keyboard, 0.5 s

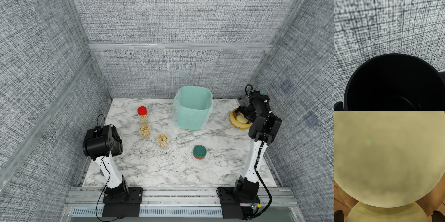R 561 818 606, 5 99 13, 72 6 -69, 89. L -464 810 453, -89 25 39, 40 2 91, 93. Camera 876, 0 77 64, 100 0 0

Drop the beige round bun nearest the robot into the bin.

R> f3 x1 L> a5 f1 w2
